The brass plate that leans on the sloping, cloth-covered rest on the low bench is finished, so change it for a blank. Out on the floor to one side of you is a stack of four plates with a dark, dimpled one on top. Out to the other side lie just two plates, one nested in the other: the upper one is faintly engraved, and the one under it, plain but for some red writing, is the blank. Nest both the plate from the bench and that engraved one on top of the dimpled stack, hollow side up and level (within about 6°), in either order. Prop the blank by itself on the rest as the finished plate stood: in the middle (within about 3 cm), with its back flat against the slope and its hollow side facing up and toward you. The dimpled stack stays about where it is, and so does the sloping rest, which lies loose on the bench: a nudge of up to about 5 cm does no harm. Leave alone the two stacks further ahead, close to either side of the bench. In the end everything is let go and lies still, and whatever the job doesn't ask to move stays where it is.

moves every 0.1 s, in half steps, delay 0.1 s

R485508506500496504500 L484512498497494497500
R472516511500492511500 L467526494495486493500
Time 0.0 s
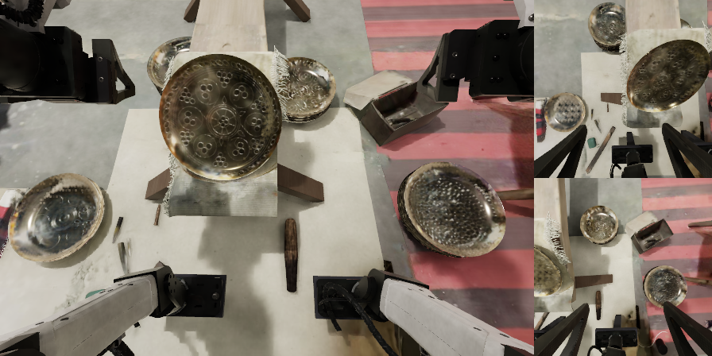C569 R561561305502587549600499497094 L438561307501589546600500498094

R448530517500486517500 L443546487490476487500
R429534522502482525500 L429560484490470480500
R408540524505480535486 L419570477492464475492
R398540524510480541486 L414580474494462470492
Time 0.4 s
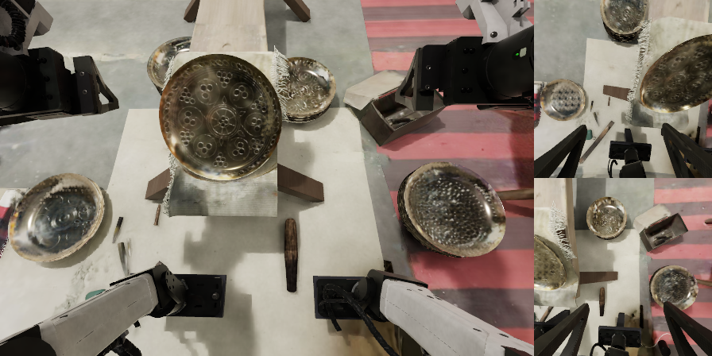C569 R551570307489589543599510506085 L423572301498593537597493522089

R391542523516482545479 L411588467498460468488
R386536522521482547486 L410590465500460468492
R392524526525484546478 L411592463504458468489
R398518531527484545485 L413594462507458469492
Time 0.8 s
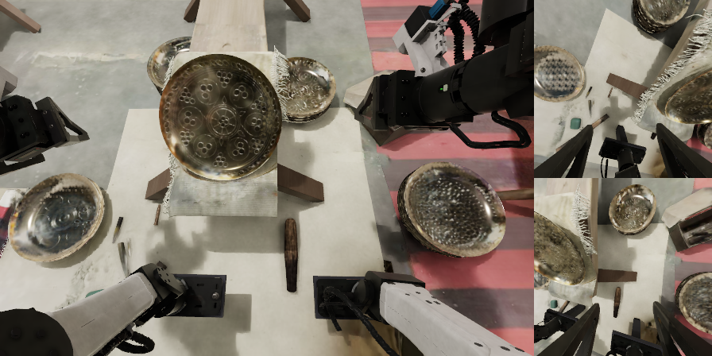C569 R538581307470586542595526514060 L408586293502594533587482547076

R403514533529484544478 L414594457512456471488
R405512528528484543486 L415592455513456473492
R408504524527484541493 L412592454515454474489
R409498522527482539500 L411592452516454476492
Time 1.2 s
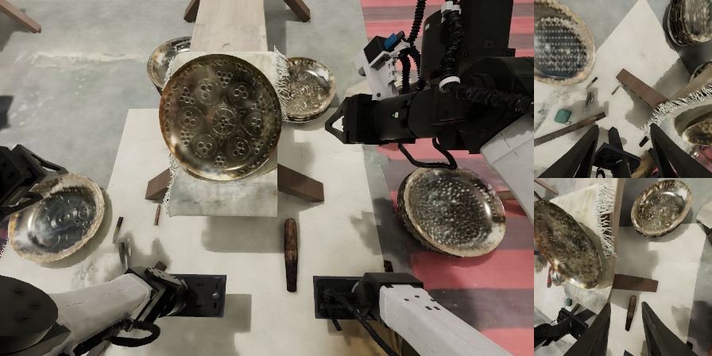C569 R525590308453577544588541522039 L393602282505594534566471570061

R419496529524486531500 L412592449517452478488
R428498536521490524500 L411590445518448480492
R439498542518494518500 L409588442518446482488
R448508543512496514500 L409588440518444482492
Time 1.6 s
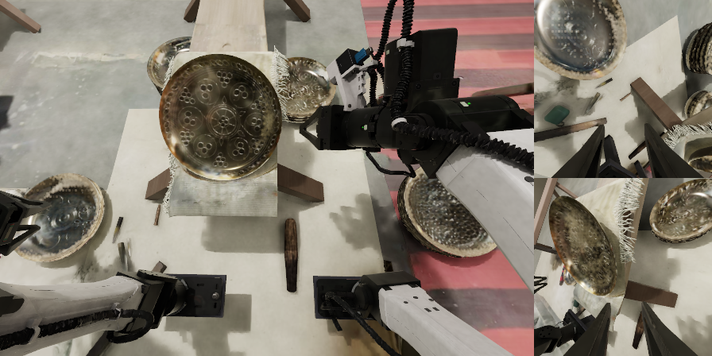C569 R515594311444569546583547530039 L377618270504592539540463584046

R463506532509498511500 L409588435521444483488
R477498522508500510500 L412586432521444483492
R486488514507500508500 L410580427523444487500
R489488511507500506500 L404570422524442490500
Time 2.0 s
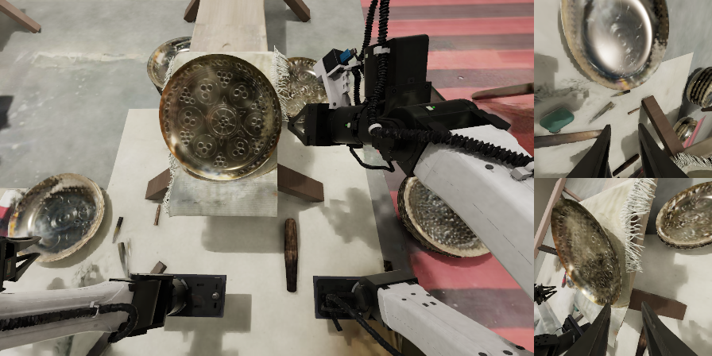C569 R512596314442566547581549531039 L363637254499590545504456589034

R490490506504500505500 L414560438523450493500
R491492506 L427556452524458495500
R491492506 L451554496518474497500
R491492506 L469554530516486498500
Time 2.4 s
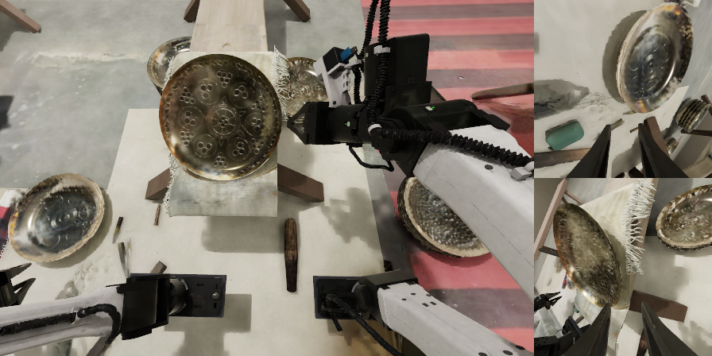C569 R512596315442566547581549531039 L354647244492587548485451586034

R491492506 L482534535513494501500
R491492506 L489516532513498499500
R491492506 L496504523511498500500
R491492506 L505502517511498495500
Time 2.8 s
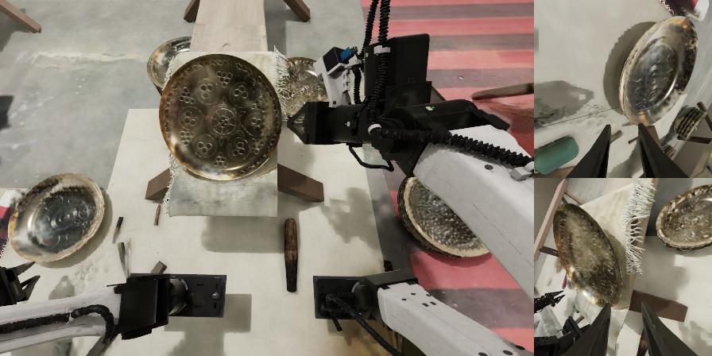C569 R512596315442566548581549531039 L351651246489587549483450585034

R493494505 L508502519511500495500
R494496502 L511504517510500494500
R496498502 L511504517510500494500
L512504519510502494500
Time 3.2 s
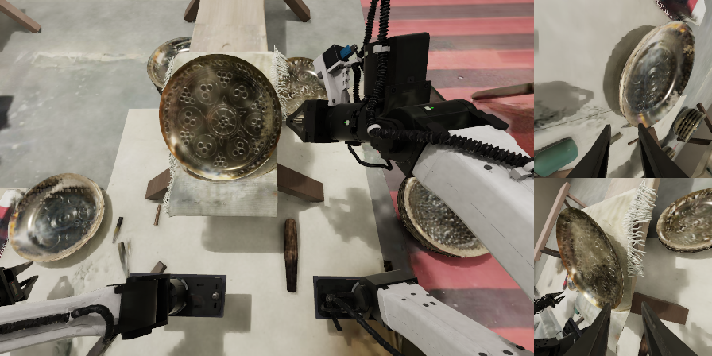C569 R511595315441565549581550532039 L350651246488587549483450585034

L514504518510502494500
L514504518510502494500
L514504518510502494500
L514504518510502494500
L514504518510502494500
L513504516509502494500
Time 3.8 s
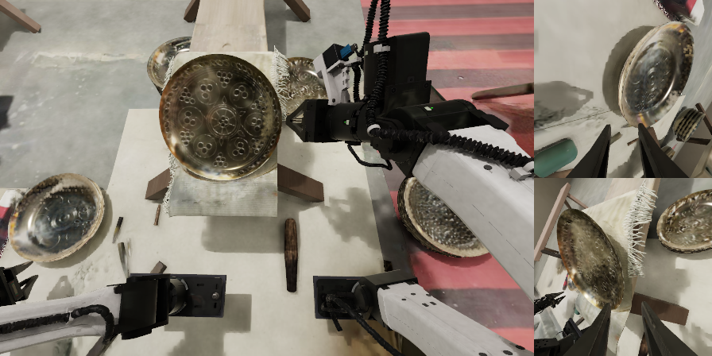C569 R511595315441564549581550532039 L350651247488586550483449584034

L512504513507500495500
L509504507
L508502503
L508504503
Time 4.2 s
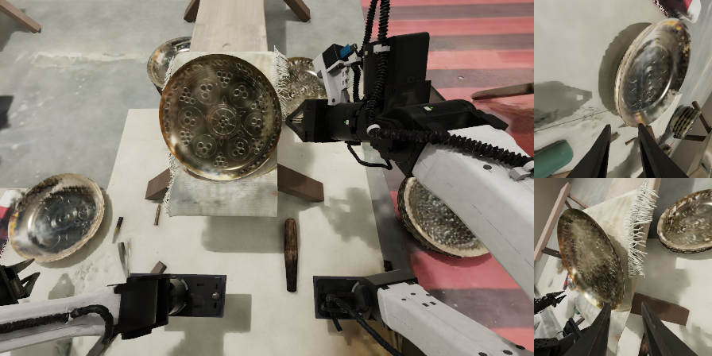C569 R511595315441564548580550532039 L350651248489585552483447583034

L510504503
L510504503
L510504503
L510504503
L510504503
L510504503
L507502501
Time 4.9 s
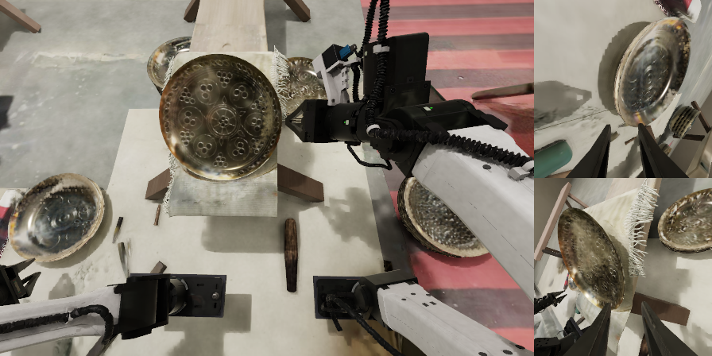C569 R511595315440564548580550532039 L351651248490585552482447583034

hold
hold
hold
R487498516502498499500 L486512502501502502500
R475496534504496500500 L471522503500502506500
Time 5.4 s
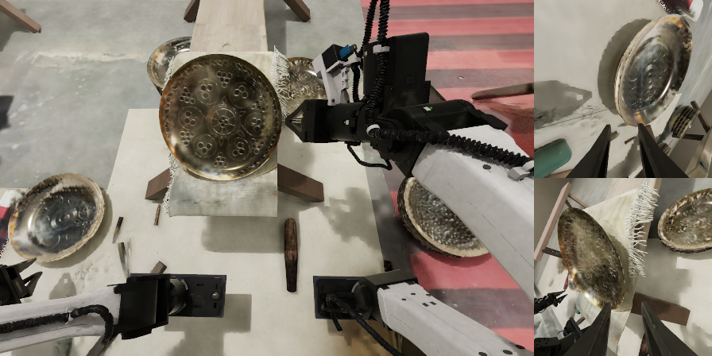C569 R510596316440565547580550533039 L352653249491584553481446582034

R469500541 L463534504501502508500
R472492544507500501500 L454534504501502513500
R478486541511502500500 L450522505500502515500
R480490541511504500500 L454514508500500515500
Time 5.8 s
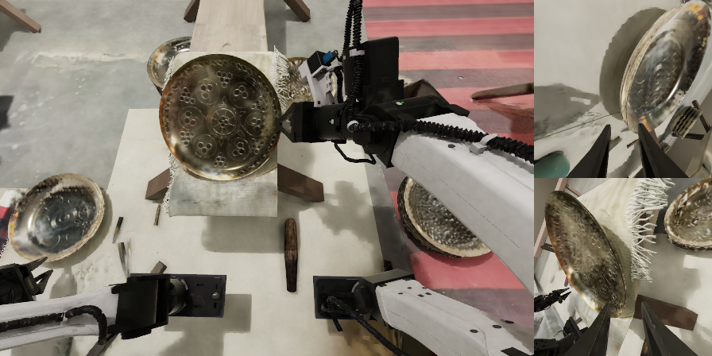C569 R505600318438566543579552533039 L351660250492584554482446582034

R483496539510504498500 L457512511499500513500
R485500538508506499500 L460512514499500513500
R492494533510506498500 L464506508498500512500
R499486529510506498500 L468498502499500509500
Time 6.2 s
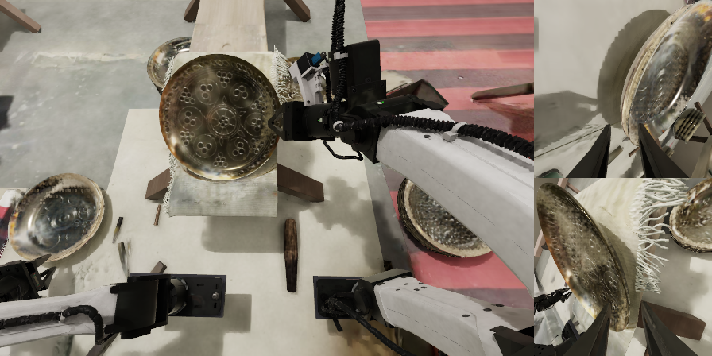C569 R502603320437566542578553534039 L350663252491584554483446582034

R504488520507506497500 L478494498499498509500
R507496512505506496500 L486496497500498506500
R506496510503506497500 L488496496
R508498510503506497500 L490496497
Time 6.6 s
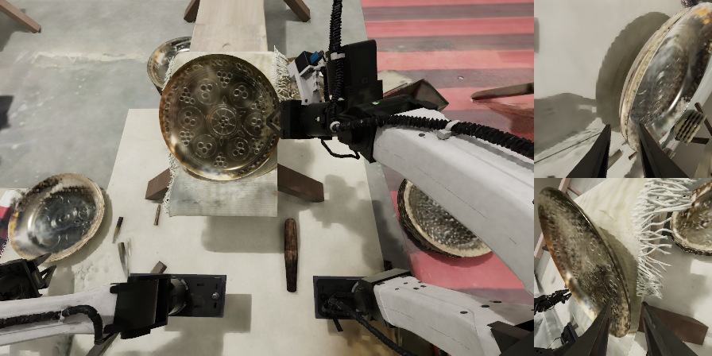C569 R501603321437565544578553534039 L348663252490584554484445582034

R508498510502506495500 L492496497
R508498510502506495500 L492498497
R508498510502506495500 L492498497
R508498510502506495500 L492498497
R508498510502504495500 L492498497
R508498510502504495500 L492498497
R508498510502504495500 L494498496
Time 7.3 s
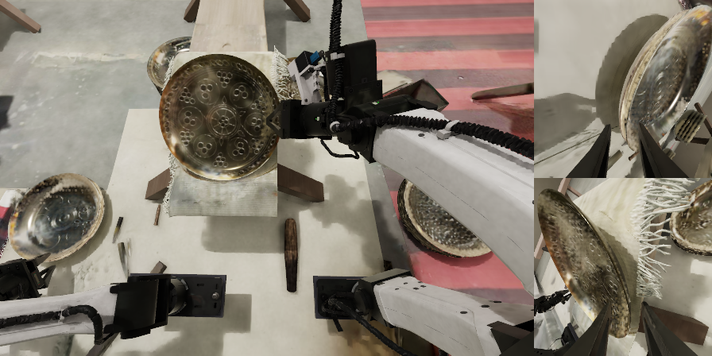C569 R501603321437565544578553534039 L348663252489584554484445582034

R508498510502504495500 L495498498
R508498510502504495500 L497498497
R508498510502504495500
R507496508503504497500
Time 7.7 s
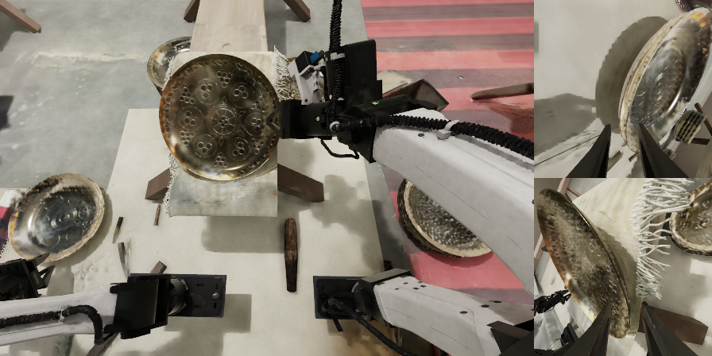C569 R502603321438565544579552533039 L348663252489584554484445582034

R505496507
R502494506
R502494506
R502494506
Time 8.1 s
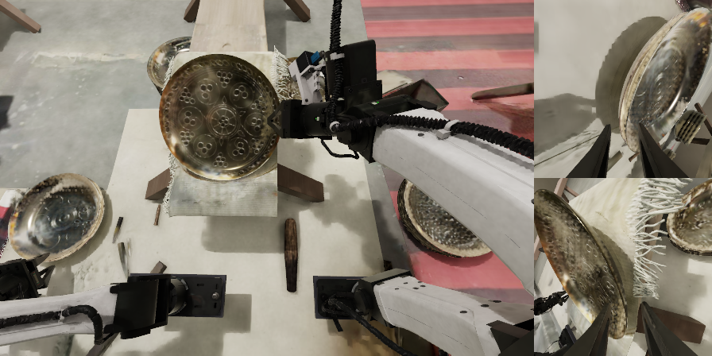C569 R502603322439566545579551533039 L348663252489584554484445582034

R502494504
R502494504
R502494504
R502494504
R502494504
R502494504
R502494504 L498498501500500500466
R502494504 L498498501500500500466
R500494504 L498498501500500500488
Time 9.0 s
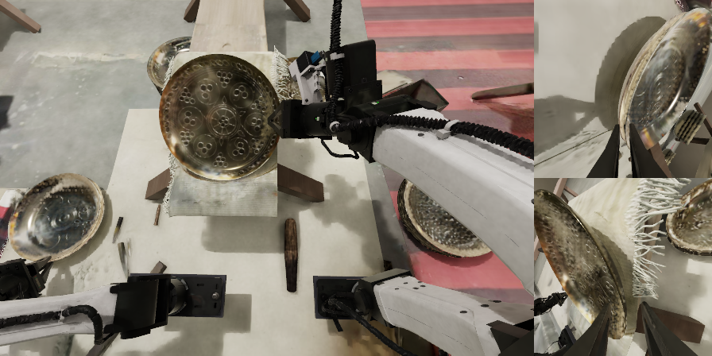C569 R502604322439566545580551532039 L348662253488582556484443580003

R500494504 L499504492494500500500
R499494503 L501504491494502500500
R502494504 L501504491494502500500
R500494504 L501504491494502500498
R499494503 L501504491494502500498
R499494503 L501504491494502500498
R500494504 L499504492494502500498
R500494504 L499504492494502502498
R500494504 L499504492494502502498
R500494504 L499504492494502502498
R500494504 L499504492494502502498
R499492503 L499504492494502500498
R499494503 L499504492494502500498
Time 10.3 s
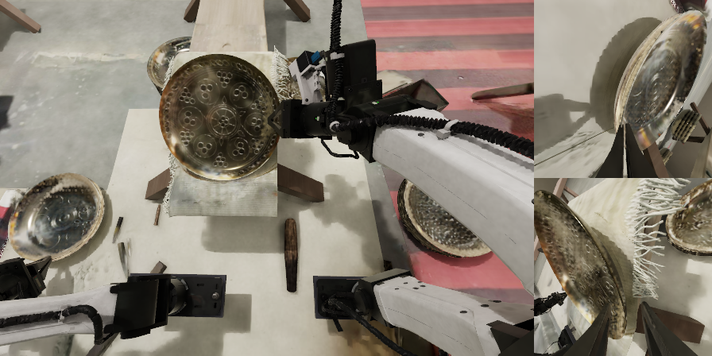C569 R502603322440566545580551533039 L348662253488582556483443580003

R501496502 L500502494
L500502494
L500502494
L500502494
L500502494
L485462478497502508498
L472420464500502515498
L476404456499502513498
L480394452500500515498
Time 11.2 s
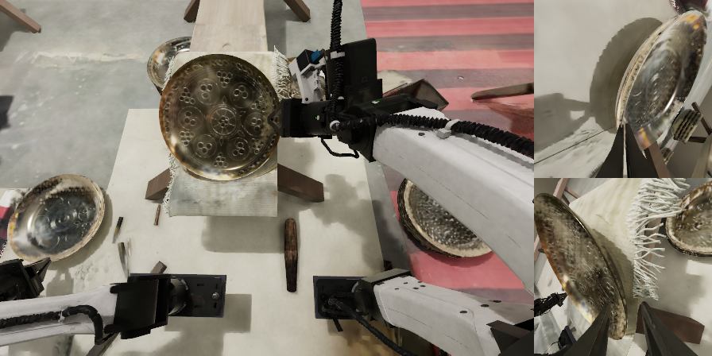C569 R502603322439565545580551533039 L347660250488584553485446582003

L482398466505500513498
L484404483511498511498
L482414503517498510498
L479420513522496511498
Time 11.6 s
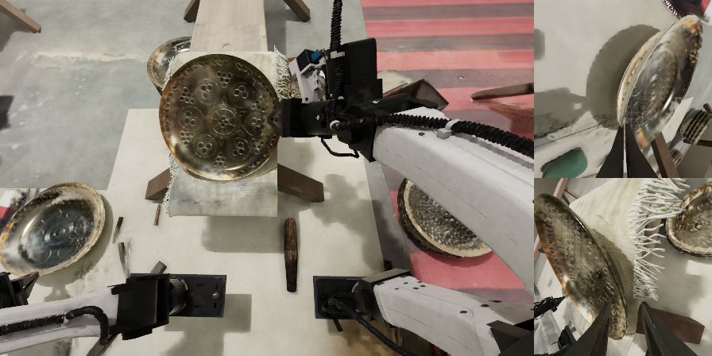C569 R502603322439565545580551533039 L348656243488588547487452587003

L485438521522496506536
L491454525520496503536
L497470529519494499523
L503490533517494495500
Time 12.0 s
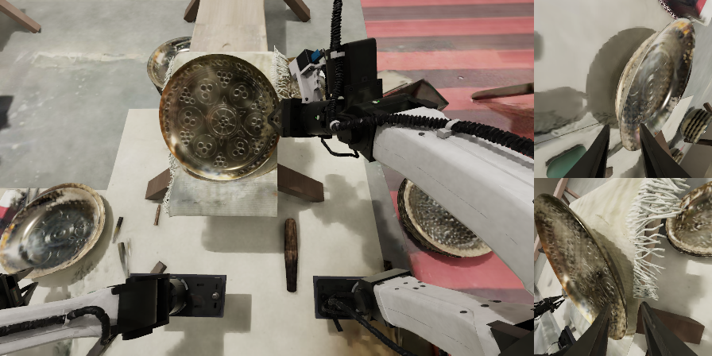C569 R502603322439565545580551533039 L348655243488587547487451586037

L501508539517494495500
L499526541517494495500
L499540546517494495500
L500548548517492495500
L499532541517492495500
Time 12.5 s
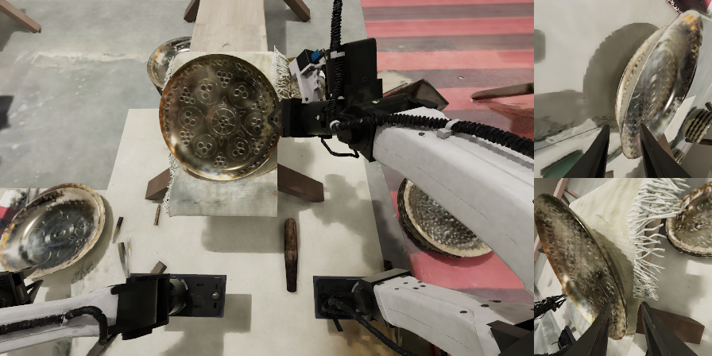C569 R502603322439565545580551533039 L348660245489587548488451586037

L499514535518490497500
L501502530518490497500
L503500529517492495500
L506500530517492495500
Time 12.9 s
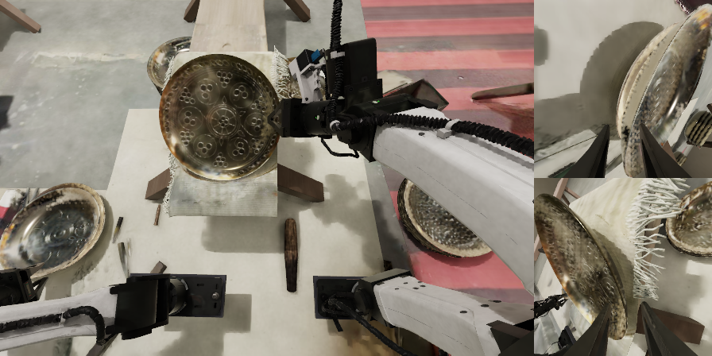C569 R502603322439565545580551533039 L347662245488587548488451586037

L508500529517492493500
L508500529517492493500
L508500529517492493500
L508500529517492493500
L508500529517492493500
L508500529517492493500
L508500529517492493500
L508500529517494493500
L507500523516496496500
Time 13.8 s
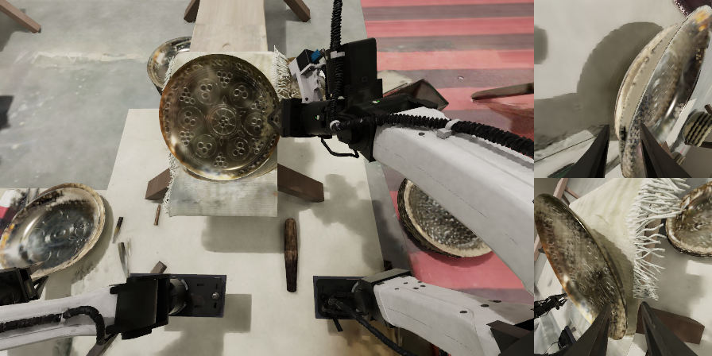C569 R502603322439565545580551533039 L348662247488586550486449585037

L504500516512496497500
L502498510508498499500
L501498508506498500500
L500498506506498500500
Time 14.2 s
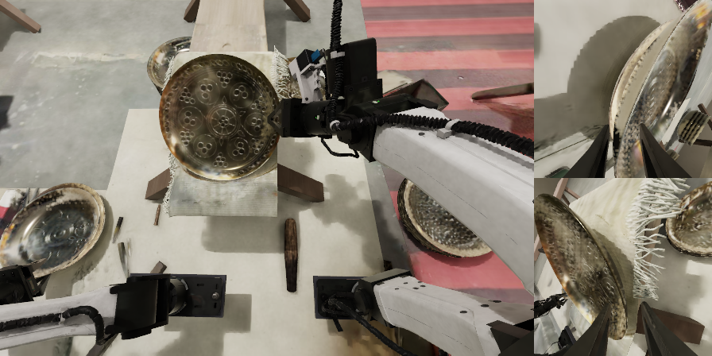C569 R502603322439565545580551533039 L348662248488585552485447583037

L500498506
L501498508
L503498507
L502498506
L503498507
L500496506
L500496506
L500496506
R500500500500500500461 L500496506506500500462
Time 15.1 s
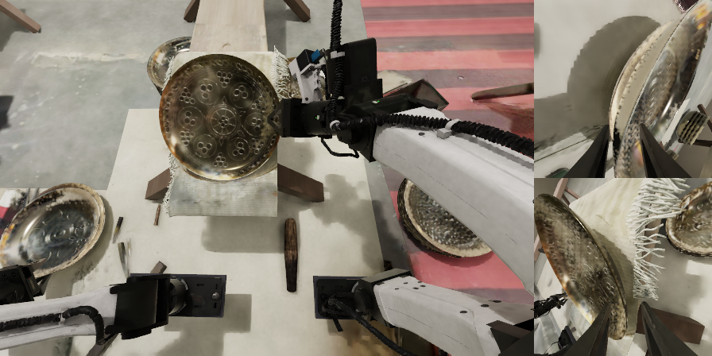C569 R502603322439565545580551533039 L348662248488585552484447583037

R500500500500500500461 L500496506506500500462
R500500500500500500485 L501496508506500500485
R503500503 L495482515510500503500
R503500503 L494482513510500503500
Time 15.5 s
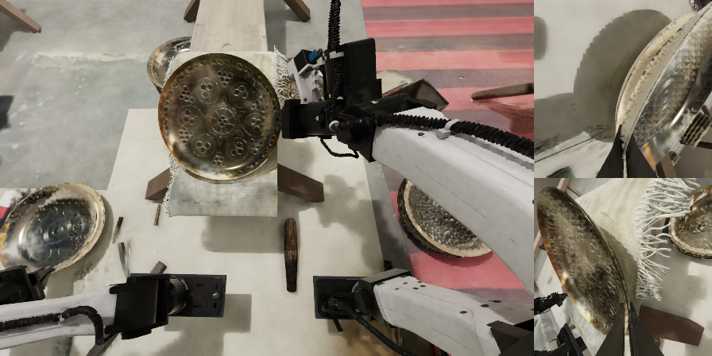C569 R502603322438565545579550536005 L349664247489586549483449585003

R503500503 L494482513510500503500
R503500503 L494480513510500504499
R503500503 L494480513512500504499
R503500503 L494480511512500504499
R503500503 L494480511512500502499
R503500503 L494480511512500502499
L493480514512500504499
L492480512510500504499
L492480512510500504499
L494480511512500504499
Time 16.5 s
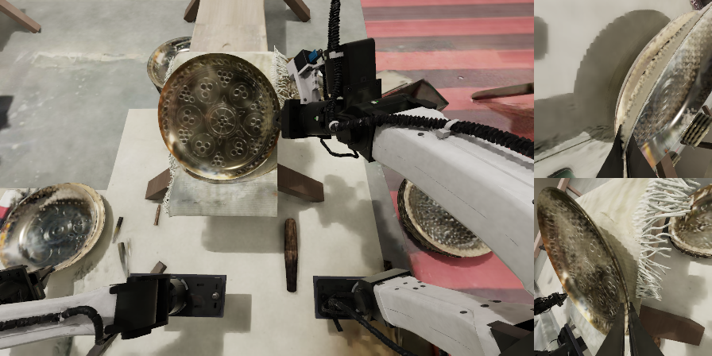C569 R501603321438565544579551535005 L349664248489586549483450585003

L494480511512500502499
L494480511512500502499
R503500503 L492480512512500504499
R503500503 L492480512510500504499
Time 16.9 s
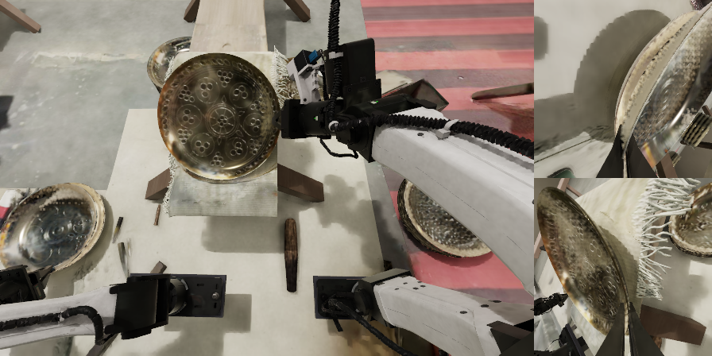C569 R501603321438565544579551534005 L349664248489586549483450585003

R491426506516498508497 L472428522509500511499
R480352508532496520497 L455376533508502519499
R478308498538492524497 L444330538512502525499
R469278493545486527497 L432286540521502530499
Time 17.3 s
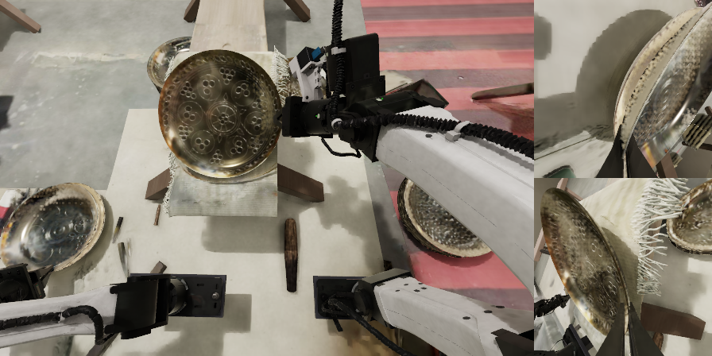C569 R503596322441565548581551529005 L349662249491588546483453587003

R504306472538486534497 L471286555530512527499
R545352456522490539497 L515308569537520517499
R585408444509498537497 L559322586543530511499
R599442440502504536497 L588334600547540505499
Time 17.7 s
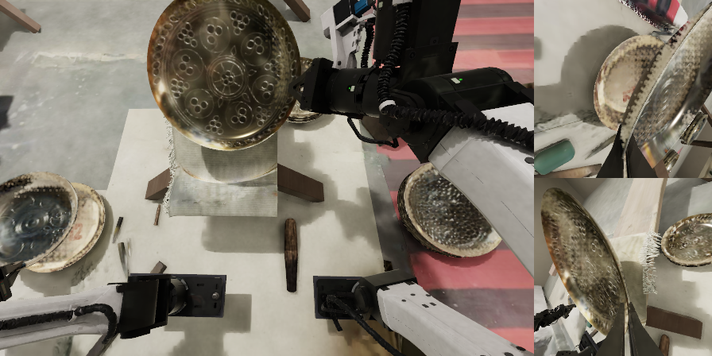C569 R515576320441554560578559523005 L348642252487586549490450586003

R588468436501504534497 L602332603552542505499
R578482432501504534497 L601324599553540509499
R570490437504506531497 L597316595555536514499
R568494444507508527497 L596312593559532517499
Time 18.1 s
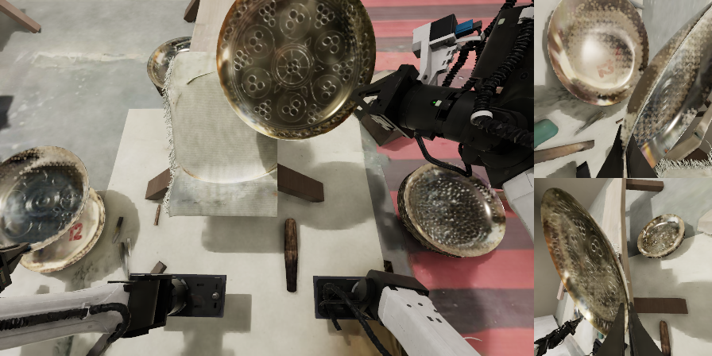C569 R540578314453554570573569495005 L363628262499581558504442581003

R567498451510510524497 L603314594560532519499
R566504456513510523497 L609316594561532518499
R564514461513512521497 L616320595560534519499
R563520464512512519497 L619324596561534518499
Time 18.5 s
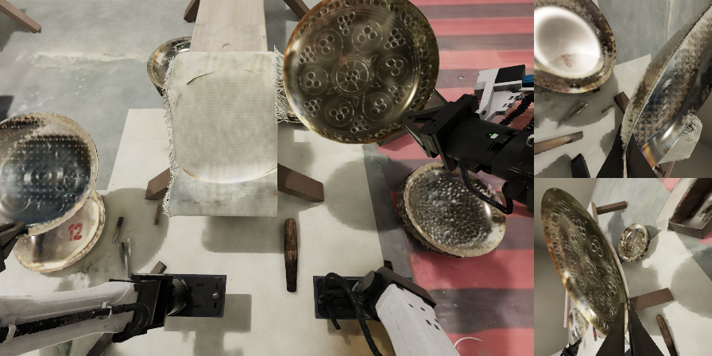C569 R561585307471558576560573468005 L376611271501574567522434572003

R562524466511512517497 L627330595560536519499
R565528469511512517497 L633336595560538519499
R567534468509512516497 L639344593557542518499
R566538465508514514497 L643350591557546518499
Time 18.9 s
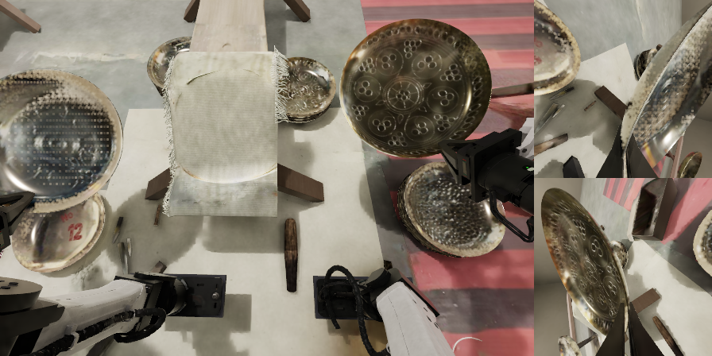C569 R580594298488563577541573446005 L392596282507567574542431558003

R564538461509514511497 L649360586554550517499
R565540458508516510497 L653368580552552516499
R569542457507516508497 L657378572550554512499
R571542456509516505497 L658384565547554509499
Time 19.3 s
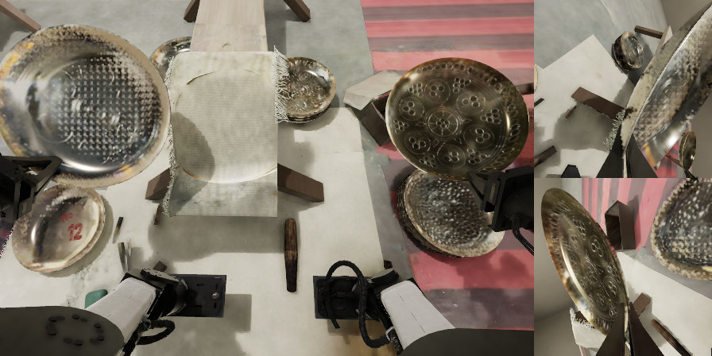C569 R597604286502570571517570430005 L412585294519561577564433538003

R574538455510514503497 L653392559545554505499
R580536457510514498497 L647394553545554505499
R582534456511514495497 L635398545543550506499
R587530458511512491497 L627402537543548506499
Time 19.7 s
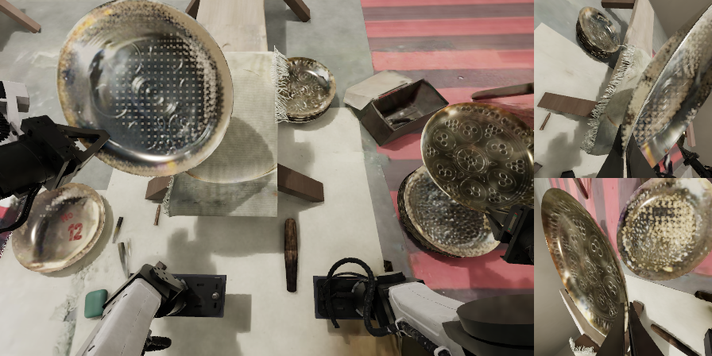C569 R610616272512578561492562422005 L435580301538558572574434513003

R574534470513508490497 L605414531541540505499
R562538483515502490497 L587426527540532503499
R534540510519490488497 L551450529535520501499
R512542530523482488497 L524468533532510498499
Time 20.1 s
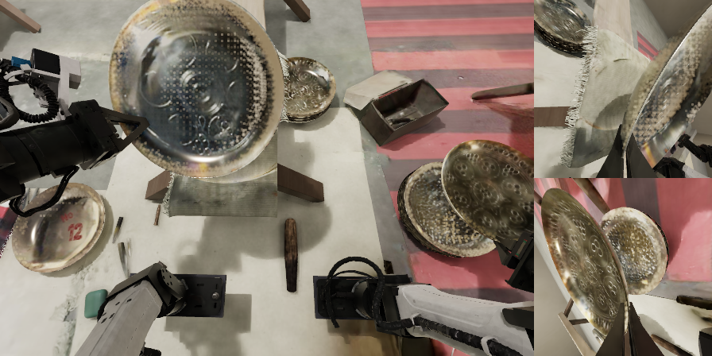C569 R620628261518583553475556421005 L449580304550557565577436497003

R499520541526476485497 L510458530533506497499
R490504545527474487497 L507444527533504497499
R488488546527474487497 L508428525535508496499
R490482545527474487497 L513424523537510496499
